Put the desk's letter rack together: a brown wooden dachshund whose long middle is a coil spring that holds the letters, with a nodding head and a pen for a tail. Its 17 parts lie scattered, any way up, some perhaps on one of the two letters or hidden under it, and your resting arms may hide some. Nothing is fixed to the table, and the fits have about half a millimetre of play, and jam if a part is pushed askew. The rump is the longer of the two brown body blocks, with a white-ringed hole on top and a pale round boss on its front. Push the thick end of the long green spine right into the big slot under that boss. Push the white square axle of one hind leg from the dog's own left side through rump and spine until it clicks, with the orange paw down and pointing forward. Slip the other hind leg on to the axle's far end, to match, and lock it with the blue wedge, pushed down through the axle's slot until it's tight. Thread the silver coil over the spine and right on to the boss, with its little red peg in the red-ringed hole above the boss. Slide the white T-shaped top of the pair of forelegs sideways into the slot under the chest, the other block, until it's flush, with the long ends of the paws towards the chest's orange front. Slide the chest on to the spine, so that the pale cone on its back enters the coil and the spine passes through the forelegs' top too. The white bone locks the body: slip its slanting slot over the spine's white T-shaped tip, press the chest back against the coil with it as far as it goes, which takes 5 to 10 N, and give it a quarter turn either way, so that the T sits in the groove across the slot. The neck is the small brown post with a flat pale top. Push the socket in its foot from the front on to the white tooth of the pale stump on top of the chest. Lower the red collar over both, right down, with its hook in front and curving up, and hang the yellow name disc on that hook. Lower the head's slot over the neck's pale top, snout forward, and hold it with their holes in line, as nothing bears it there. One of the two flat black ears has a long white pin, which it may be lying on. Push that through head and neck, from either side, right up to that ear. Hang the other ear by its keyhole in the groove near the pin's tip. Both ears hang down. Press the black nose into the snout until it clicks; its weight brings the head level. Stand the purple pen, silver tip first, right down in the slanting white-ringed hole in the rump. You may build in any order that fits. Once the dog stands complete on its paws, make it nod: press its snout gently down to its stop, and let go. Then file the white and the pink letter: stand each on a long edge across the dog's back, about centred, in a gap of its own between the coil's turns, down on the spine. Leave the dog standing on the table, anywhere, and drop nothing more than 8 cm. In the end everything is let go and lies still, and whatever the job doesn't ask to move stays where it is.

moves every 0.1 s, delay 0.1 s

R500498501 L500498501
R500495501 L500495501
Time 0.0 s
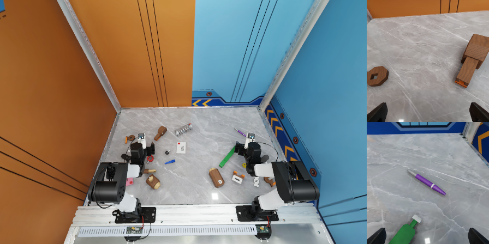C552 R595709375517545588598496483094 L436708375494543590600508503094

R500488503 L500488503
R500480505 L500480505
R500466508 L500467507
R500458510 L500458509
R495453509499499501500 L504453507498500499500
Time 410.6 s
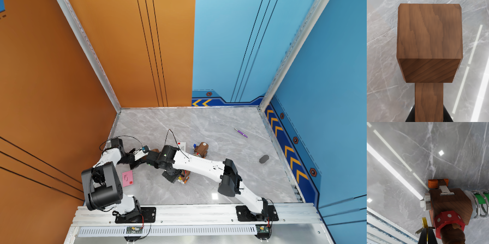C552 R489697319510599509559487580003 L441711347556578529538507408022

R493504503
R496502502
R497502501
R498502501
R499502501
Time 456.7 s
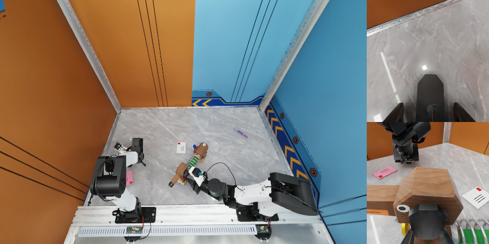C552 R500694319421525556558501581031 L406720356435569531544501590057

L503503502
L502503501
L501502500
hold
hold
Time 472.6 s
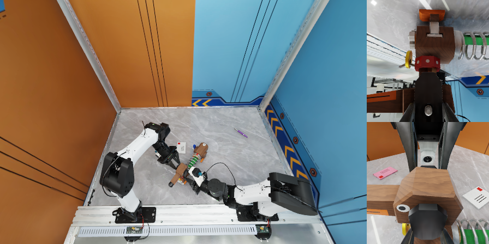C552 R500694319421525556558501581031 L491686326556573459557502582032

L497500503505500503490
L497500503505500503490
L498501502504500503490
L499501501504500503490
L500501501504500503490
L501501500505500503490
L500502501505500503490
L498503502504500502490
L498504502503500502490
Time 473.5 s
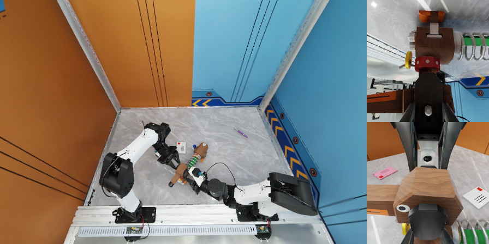C552 R500694319421525556558501581031 L491686326555574460557502582032

L499505502503500502490
L499507502503500502490
L499508502503500502490
L499509502503500502490
L499509502503500502490
L499509502503500502490
L499509502503500502490
L499509502503500502490
L499508502503500502490
L499508502503500502490
L499509502503500502490
L499509502503500502490
L499509502502500502490
L499508502502500502490
L499508502502500502490
L499508502502500502490
L499508502502500502490
L499509502502500502490
L499508502502500502490
L499508502502500502490
L499504501501500501490
L500501500500500500490
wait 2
L500501501500500500514
L500501500500500500514
L500501501500500500513
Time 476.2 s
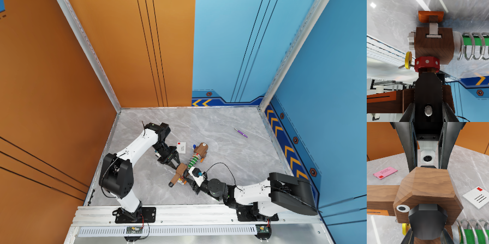C552 R500694319421525556558501582031 L491687326555574461557500582038

hold
hold
hold
R501500501
R501500501
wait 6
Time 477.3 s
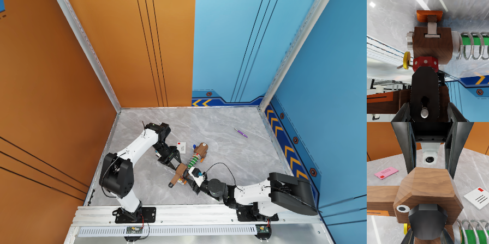C552 R500694318421525555558501582031 L492687326556573461557500582044

R501501501500501500514
R501501501500501500514
R501501501500501500513
R501506498499499497500
R500506498499499497500
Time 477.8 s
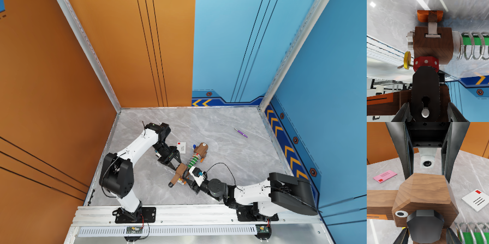C552 R500693319421522557559502581044 L491687326555573461558500582044

R500506498499499497500
R502505497499499497500
R503504495499498498500 L500500501
R509502490499499498500
R515500486499499498500
R525500481498499497500
R533510477497499493500 L501501502
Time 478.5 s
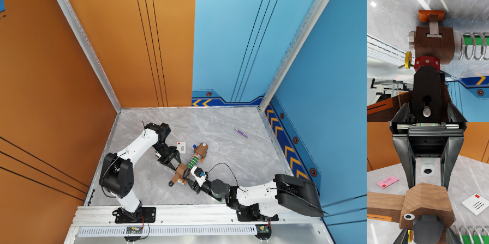C552 R501687317420516557559504581044 L491687326555573460558501582044

R540519477497500486500 L500500502
R543522480497501481500 L500499502
R536519510498505471500 L497496503
R527521538499509462500 L494493504
R521522560498510455500 L489488507
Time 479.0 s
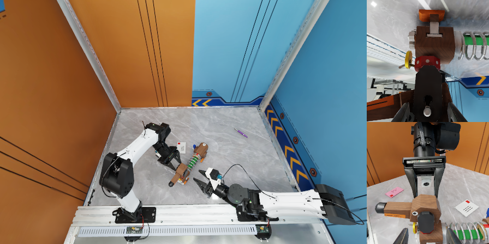C552 R515671317424512564565503576044 L491686326555573460558501582044

R519526562495507452500 L485485509
R525535558490502452500 L485483516503502501500
R529541555485500454500 L487482519506504503500
R535548552480499458496 L496485527512509506500
R537555548475499461500 L503489534516513509500
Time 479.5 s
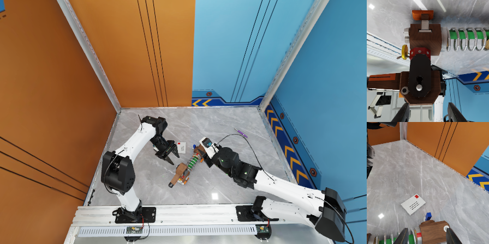C552 R522667348448538576575477562044 L489679332555575463559497581044

R542558544472498466495 L511494539520515511500
R547556540471499470500 L515498539521516512500
R553551536470498476500 L517499536521515513492
R556547532470498480500 L517499536522514513492
R559547526469497484500 L520500535523513513486
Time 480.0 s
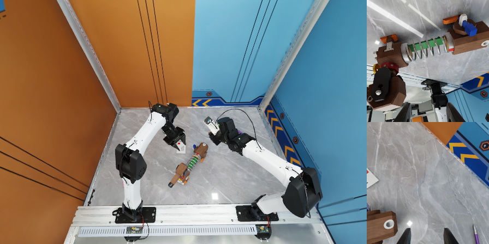C552 R541676377475566571574466559038 L498675350543587477573481566039

R560549520468497487500 L522501534524512513491
R562553513467496490500 L526503533525511513486
R563554508466495493500 L528504534527510512491
R564556500466494497500 L524515531524507511487
R564556495467494500500 L521524530522505509491
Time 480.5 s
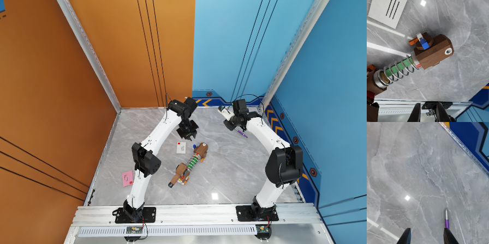C552 R569685398490582556574469559038 L513674360531595497585473545017

R562557486467494504500 L510533527517502506491
R560558482468494507500 L504537524513500503495
R549557475470494510500 L499530522512499500500
R538556471473494511500 L502515522514499496500
R514551469477494511500 L504502522515500494500
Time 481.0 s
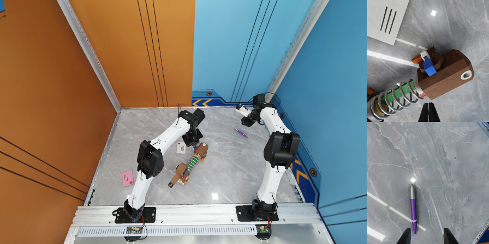C552 R601698406493592538576480562038 L515694361519598499590483540002

R496546472481494511500 L504499521514500494500
R482538475484493510500 L503496519512500495500
R478533477485494510500 L501495517511499496500
R479529477486495509500 L501490517510499496500
R480526476486496509500 L500488515510499497500
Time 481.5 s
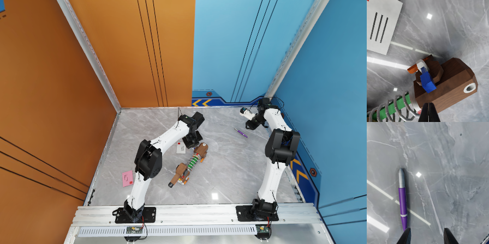C552 R608707405491595531576487564038 L516699362522597503590478539002

R481524476487496509500 L499486515509499497500
R482523476487496509500 L498486514509499498500
R482524476487496508500 L498486513509499498500
R483524475486496508500 L498486513509499498500
R484523475486497508500 L498487511507499498500
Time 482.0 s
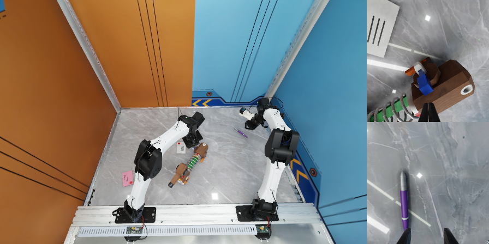C552 R606708405488595530575489565038 L516698364523597507589476538002

R487519476488498506500 L498492509505499499500
R492512480491499504500 L498498505
R496504487494499502500 L499502502
R499498494 L500503499
R500496499 L500502499
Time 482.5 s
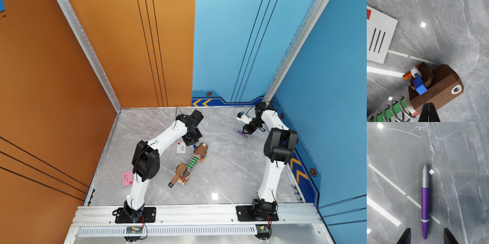C552 R603714399482597519574500567038 L516695366524596512588473538002

R501496502
R502496504
R502496505
R502497504
R501499502
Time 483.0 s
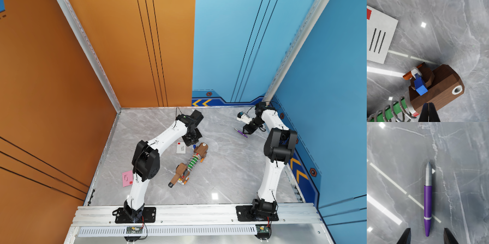C552 R603712399482597519574501567038 L516695366524596512589473538002

hold
hold
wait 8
R501502499
hold
hold
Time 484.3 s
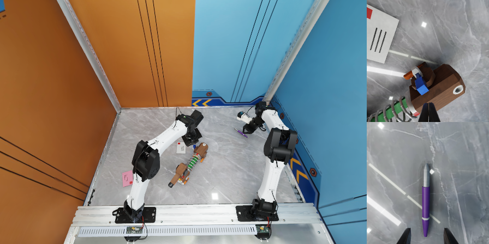C552 R603712399482597519574500567038 L515695366524596511589473538002

hold
L500505501
L500510502
L499513503
L499517502
L498518502
L499517502
L500516502
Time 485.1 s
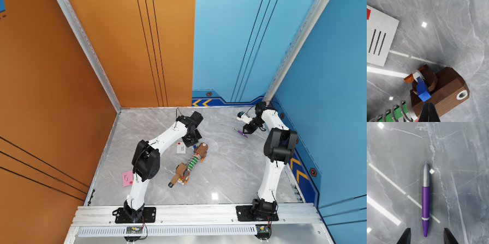C552 R603713399482597519574500567038 L515699366524596511589474538002

L500516502
L500518502
L500518502
L499517501
L498519500
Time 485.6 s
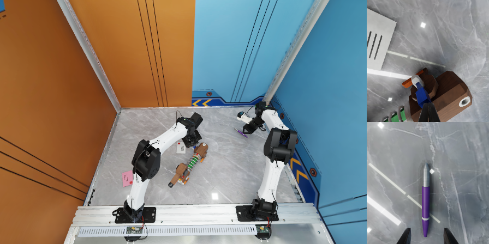C552 R603713399482597519574500567038 L516701367525596513588472538002

L498519499
L498518499498500502500
L498512498498500503500
L497506498498500503500
L497498498498500503500
L498491498498500502500
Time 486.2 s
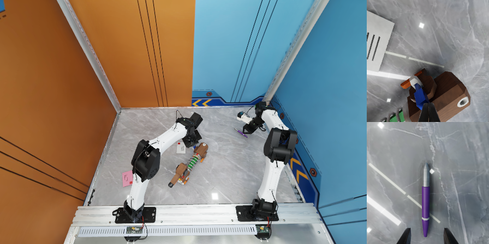C552 R603713399482597519574500567038 L516700367525596512588472538002

L498477498
L497468498
L497478497498500502500
L496493495497500503500
L494509493495500505500
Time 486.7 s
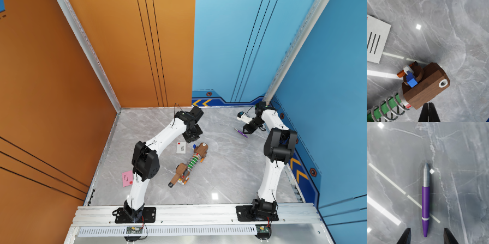C552 R603713399482597519574500567038 L517688368528595515588469537002

L495512495496500504500
L498510498497500503500
L499507499
L499506500
L500504500
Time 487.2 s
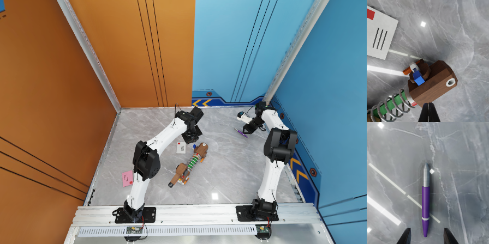C552 R603713399482597519574500567038 L515691366524596511589474538002

hold
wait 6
R498504501
R496509501
R495514503
R493518504
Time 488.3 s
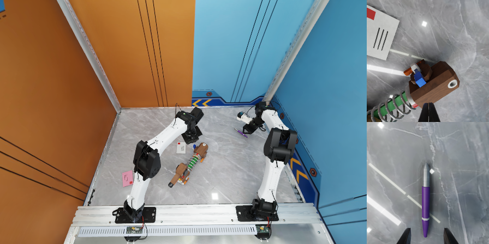C552 R603713399482597519574500567038 L515691366524597510589474538002

R493519506
R494518506
R496515505
R498513504
R498510503
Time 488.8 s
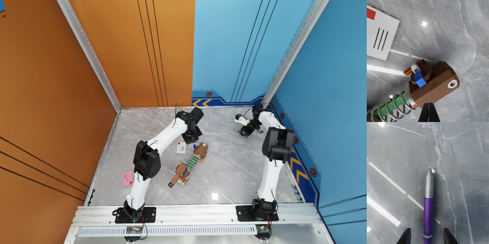C552 R601720400482597518573501568038 L515691366524597511589474538002

R498509503
R498508502
R498507501
R498506501
R498505501
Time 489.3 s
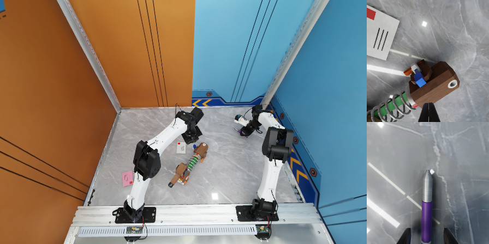C552 R601721400482597519573500568038 L515691366524597511589474538002

R498504501
R498504501
R498503500
R499503500
hold
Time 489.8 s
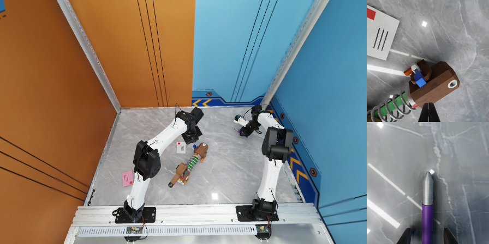C552 R601722400482597519574500568038 L515691366524597511589474538002

hold
R500501500500500500462
R500501500500500500462
R501501500500500499484
R501501500500500500491
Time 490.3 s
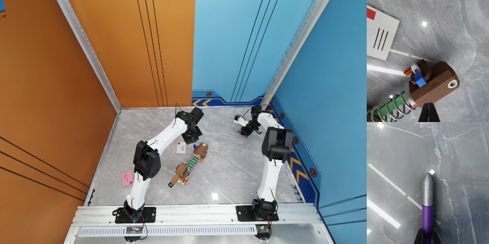C552 R600722400482597519574501567010 L515691366524597511589474538002

R501501500500500500491
R501501500500500500491
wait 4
R501497500 L497498500
R501492500 L493497500
R500478501 L485493497501500500500
R500463501 L476488495502499501500
R485449500501489493491 L465483492503499501500
R470441498502479487491 L461475491505499500500
R453444490501468481491 L460473489506500500500
